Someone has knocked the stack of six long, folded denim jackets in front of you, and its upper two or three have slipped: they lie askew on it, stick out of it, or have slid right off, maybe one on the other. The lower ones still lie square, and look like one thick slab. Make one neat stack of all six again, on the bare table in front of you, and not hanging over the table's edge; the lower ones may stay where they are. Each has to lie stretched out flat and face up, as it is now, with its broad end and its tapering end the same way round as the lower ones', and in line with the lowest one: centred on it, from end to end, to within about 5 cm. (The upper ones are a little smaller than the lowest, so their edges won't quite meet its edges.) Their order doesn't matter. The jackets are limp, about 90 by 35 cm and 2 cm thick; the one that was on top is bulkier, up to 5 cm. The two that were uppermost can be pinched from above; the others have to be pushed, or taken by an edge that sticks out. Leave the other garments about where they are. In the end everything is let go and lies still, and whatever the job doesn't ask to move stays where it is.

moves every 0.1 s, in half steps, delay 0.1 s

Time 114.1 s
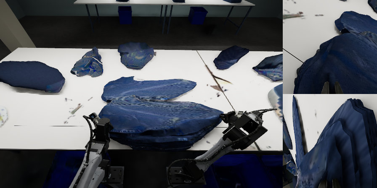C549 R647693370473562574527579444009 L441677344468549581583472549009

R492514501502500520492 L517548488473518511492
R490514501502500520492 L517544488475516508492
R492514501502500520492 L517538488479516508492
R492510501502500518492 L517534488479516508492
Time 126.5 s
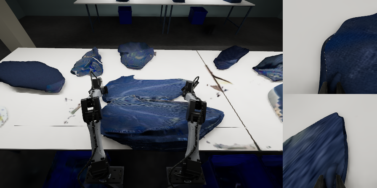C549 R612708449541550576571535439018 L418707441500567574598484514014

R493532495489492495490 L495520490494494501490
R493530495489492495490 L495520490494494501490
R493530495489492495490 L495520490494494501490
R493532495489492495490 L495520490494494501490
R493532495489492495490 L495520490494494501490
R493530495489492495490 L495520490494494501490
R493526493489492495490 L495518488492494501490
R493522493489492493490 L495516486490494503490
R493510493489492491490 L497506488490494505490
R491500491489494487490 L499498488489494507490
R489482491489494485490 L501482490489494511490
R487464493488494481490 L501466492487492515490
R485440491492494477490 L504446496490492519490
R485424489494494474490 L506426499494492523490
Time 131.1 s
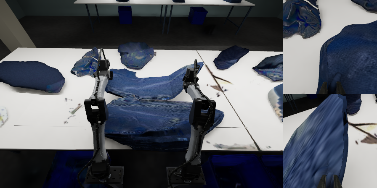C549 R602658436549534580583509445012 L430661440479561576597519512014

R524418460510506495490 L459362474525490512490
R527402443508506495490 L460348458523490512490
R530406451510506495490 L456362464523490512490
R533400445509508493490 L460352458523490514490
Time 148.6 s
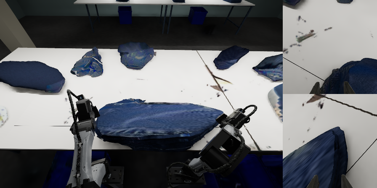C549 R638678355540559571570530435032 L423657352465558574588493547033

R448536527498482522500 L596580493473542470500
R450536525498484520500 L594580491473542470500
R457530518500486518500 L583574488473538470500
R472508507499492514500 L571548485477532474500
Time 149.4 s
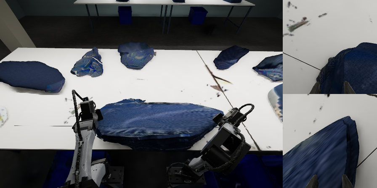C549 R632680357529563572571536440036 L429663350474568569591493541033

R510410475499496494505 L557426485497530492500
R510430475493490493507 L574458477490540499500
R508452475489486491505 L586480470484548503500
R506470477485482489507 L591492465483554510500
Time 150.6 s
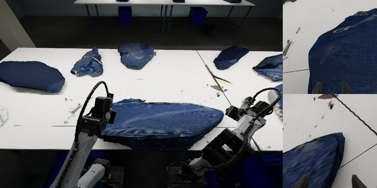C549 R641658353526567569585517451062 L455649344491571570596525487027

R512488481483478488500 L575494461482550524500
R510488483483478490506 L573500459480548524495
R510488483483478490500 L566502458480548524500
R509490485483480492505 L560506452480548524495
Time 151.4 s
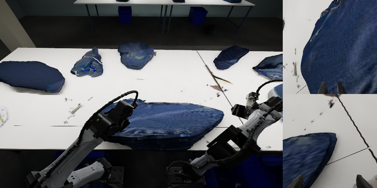C549 R645652351523573565594502465073 L475648336499575566567549445016

R499504490 L524530415477546528500
R501502494 L518532412477546528500
R501502494 L512536413475544530500
R502502496 L508538411475544530500
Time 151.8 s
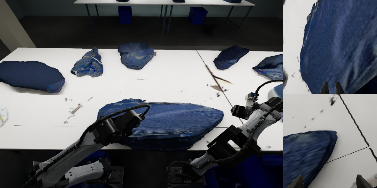C549 R645652350522574564594502466073 L481650327503577563544556430012

R500502496 L506542411473542535500
L504546411473540535494
L502550413473538537494
L493560422473534535493
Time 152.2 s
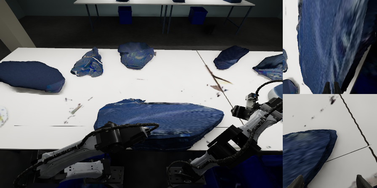C549 R645653349521574564594502467073 L486653316506580560517558421005

L488568433475530534500
L479584448477524530500
L478594456477524528500
L481598464476522524500
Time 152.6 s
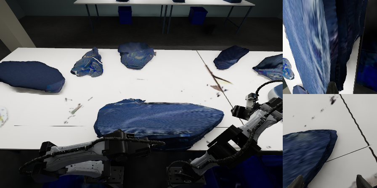C549 R645652349521574564594502467073 L487662310501583556495556417000

L489586467477522516500
L495572468477520510500
L497562468477518508500
L497554468476514506500
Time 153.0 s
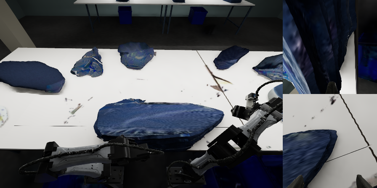C549 R645652349521574564594502467073 L485674309498583555483554418000

L497550468476512506500
L495544466476510506500
L493540467476510506500
L493534467476508506500
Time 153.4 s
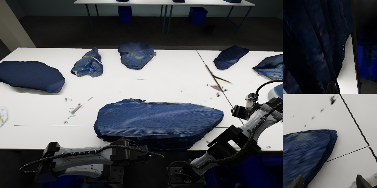C549 R645652349521574564594502467073 L486679309498583555478554419000

L491534467476508506500
L491534465474508506500
L489538465475508508500
L489534465474506506500
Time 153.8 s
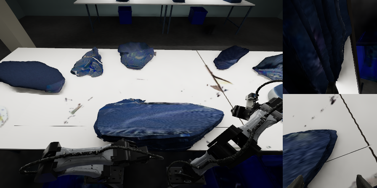C549 R645652349521574564594502467073 L486682309499583555475553419000

L489528467476506506500
L489522467476504504500
L489520467476504504500
L487520467476504506500
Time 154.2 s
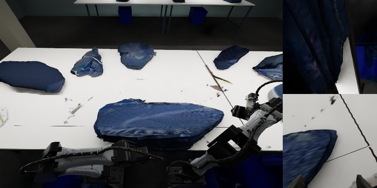C549 R645652349521574564594502467073 L486683309499584555474553419000

L485520465476502506500
L487518469478502504500
L489516473480502504500
L492512479484500503500
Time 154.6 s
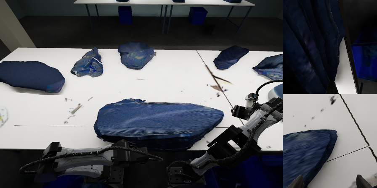C549 R645652349521574564594502467073 L486684307499586551473549417000

L495508484488500503500
L497506492494500501500
hold
hold
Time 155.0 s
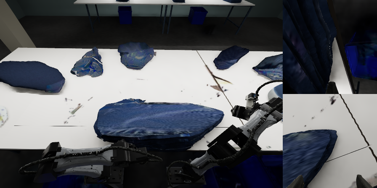C549 R645652349521574564594502467073 L485686305498589546472544414000

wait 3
L503500508
L501502514
L503504530506500499500
L502508542506500499500
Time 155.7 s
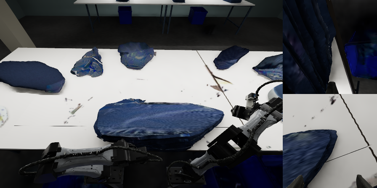C549 R645652349521574564594502467073 L484686305497589545472543414000

L506506548508502499500
L509504549508504497500
L512500545508506497500
L512498543506506497500
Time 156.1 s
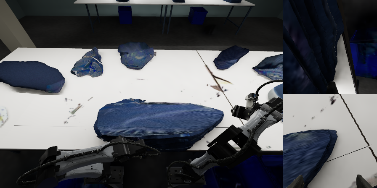C549 R645652349521574564594502467073 L483688311495588546473544414000

L514496541504506498500
L512498539502506498500
L513498537502506498500
L515496533502506496500
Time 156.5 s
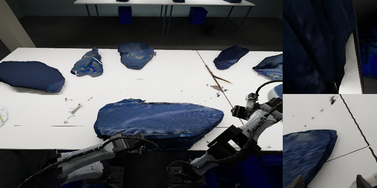C549 R645652349521574564594502467073 L482689316495589546473543414000

L515492537508504495500
L518488541512502495500
L518486546514502495500
L519486550515500493500
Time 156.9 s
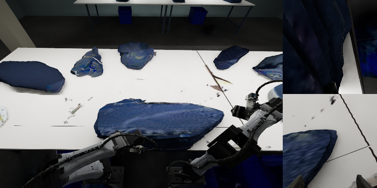C549 R645652349521574564594502467073 L482690317495591542470539413000

L521482550517500492500
L523482548517498492500
L525482548517498490500
L524480546517498490500
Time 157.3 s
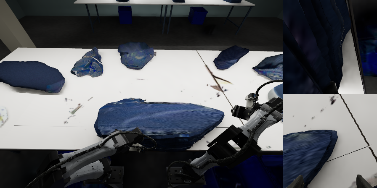C549 R645652349521574564594502467073 L481691318494591541469537412000

L526478546519498490500
L526478544519498490500
L526478542519498490500
L526476542519498488500
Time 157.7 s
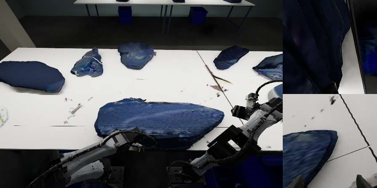C549 R645652349521574564594502467073 L481691319494591540469537412000

L526476542519498488500
L526476542519498488500
L526476542519498488500
L526476542519498488500
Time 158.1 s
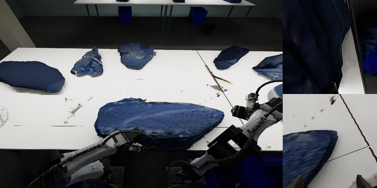C549 R645652349521574564594502467073 L481691319494591540469536412000

L526476542519498488500
L526476542521498488500
L526476542521498488500
L526476542521498488500
L500500500500500500500
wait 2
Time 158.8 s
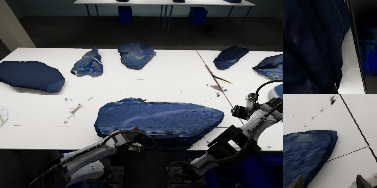C549 R645652349521574564594502467073 L481691319494591540469536412000

hold
hold
L502496498506498497500
L503494494512498497500
L504488484524492494500
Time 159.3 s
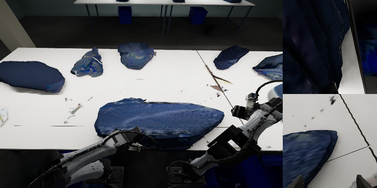C549 R645652349521574564594502467073 L481691319494591541468537413000

L508482475533488489500
L506476475541482486500
L500472480549476483500
L493472491553470483500
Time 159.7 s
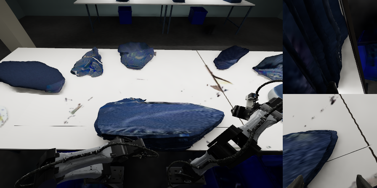C549 R645652349521574564594502467073 L485689313500585553468551420000

L490470501554468481500
L487468515556466479500
L490466523558470477500
L492464525560472476500
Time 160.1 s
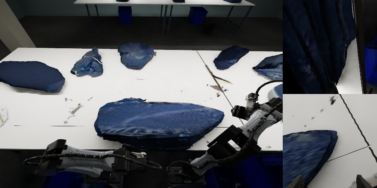C549 R645652349521574564594502467073 L485687310500570571478569431000

L496462522560476476500
L498460524556480477500
L496462526550484477500
L495466533538488480500
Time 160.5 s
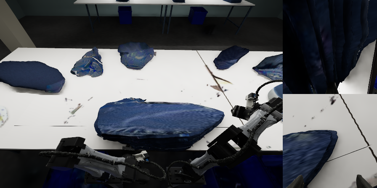C549 R645652349521574564594502467073 L485685312496551586489585449000

L497470536529494485500
L500476538519498490500
L504480540514502495500
L508482537512504499500
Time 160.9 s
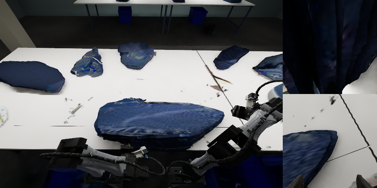C549 R645652349521574564594502467073 L484683316495543590498590457000

L510484537510506501500
L511486537510506503500
L511486535510506503500
L515484529510504503500
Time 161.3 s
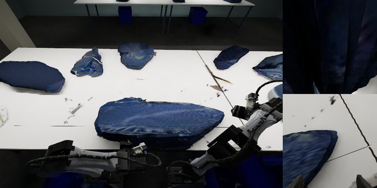C549 R645652349521574564594502467073 L483683321496542590498590457000

L517484527508504501500
L516484525508502497500
L517484527507500491500
L518484520507500491500
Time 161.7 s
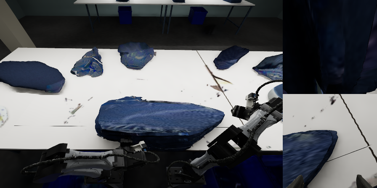C549 R645652349521574564594502467073 L482683325495541591492591458000

L518484518507500489500
L520482516507502489500
L519482514507500485500
L519482510507500485500
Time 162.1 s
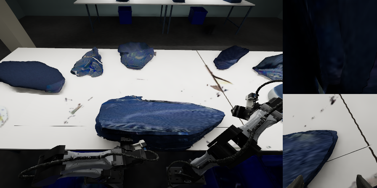C549 R645652349521574564594502467073 L482683326494541591490591459000

L519482508507500485500
L519482508506500483500
L519482508506498483500
L519484508504498484500
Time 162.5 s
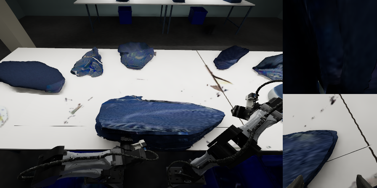C549 R645652349521574564594502467073 L482683327495541591490591459000

L517486506505498486500
L506490503503498494500
L506492501
L506492501
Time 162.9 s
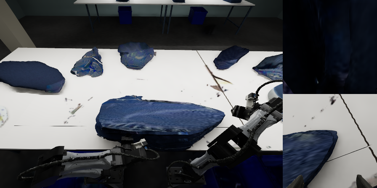C549 R645652349521574564594502467073 L484682327496540592494592460000

L506492501
L504490502
L504490502
L504492502
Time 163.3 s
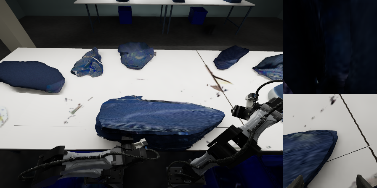C549 R645652349521574564594502467073 L484682327496539592495592461000

L500496500
L488508497499500508500
L484514496495500513500
L484516496495500513500
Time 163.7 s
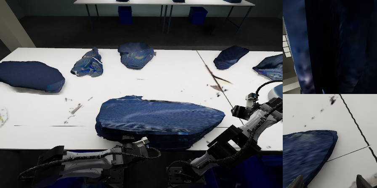C549 R645652349521574564594502467073 L486679328498537593501593463000

L486514495495500511500
L490512497497502508500
L492510497497502506500
L496510498
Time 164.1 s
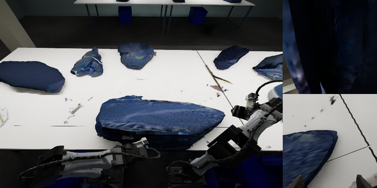C549 R645652349521574564594502467073 L485680328497538592498592462000

L498508498
L500508498
L500508498
L500506500
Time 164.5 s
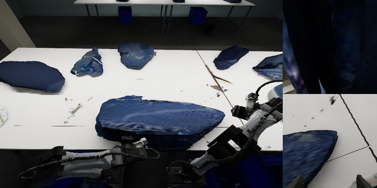C549 R645652349521574564594502467073 L484680328497538592497592462000

L502504500
hold
hold
hold
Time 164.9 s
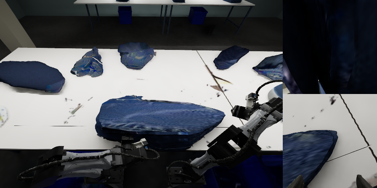C549 R645652349521574564594502467073 L484681327497539592495592461000

hold
hold
hold
hold
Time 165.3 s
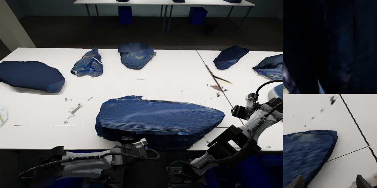C549 R645652349521574564594502467073 L484681327497540592495592460000

hold
hold
hold
hold
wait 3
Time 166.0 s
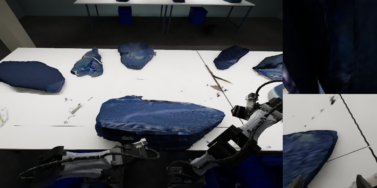C549 R645652349521574564594502467073 L484681327497540592495592460000

hold
hold
hold
hold
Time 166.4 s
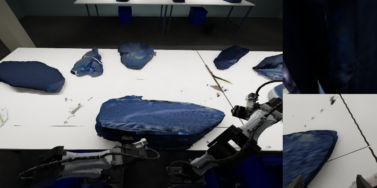C549 R645652349521574564594502467073 L484681327497539592495592460000

hold
hold
hold
hold
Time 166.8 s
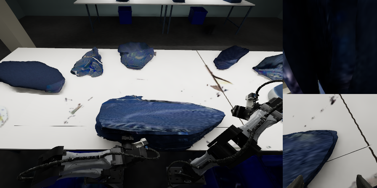C549 R645652349521574564594502467073 L485681328497539592496592461000

L501500492502498498500
L504500484
L511496463501496492500
L511494447501496490500
